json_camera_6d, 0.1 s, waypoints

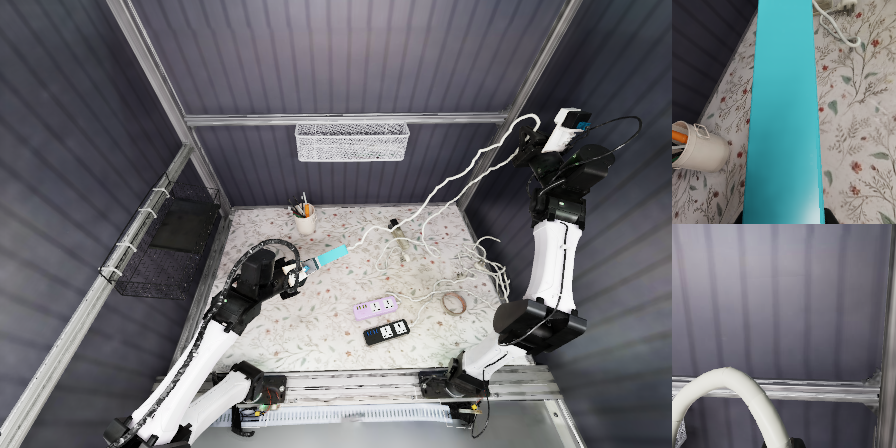R 483 -235 630, -11 -89 44, 99 -8 9, 7. L -93 129 712, 54 -16 83, 42 90 -9, 30. Camera 912, -1 -63 -78
{"right": {"position": [0.483, -0.235, 0.630], "rotation": [0.038, -0.451, -0.892, 0.993, -0.085, 0.086], "gripper": 0.007}, "left": {"position": [-0.093, 0.129, 0.712], "rotation": [0.732, -0.398, -0.553, 0.420, 0.903, -0.094], "gripper": 0.030}}

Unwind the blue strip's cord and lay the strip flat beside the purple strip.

{"right": {"position": [0.482, -0.227, 0.638], "rotation": [0.034, -0.454, -0.890, 0.992, -0.092, 0.085], "gripper": 0.000}, "left": {"position": [-0.060, 0.133, 0.748], "rotation": [0.744, -0.293, -0.601, 0.345, 0.938, -0.031], "gripper": 0.000}}
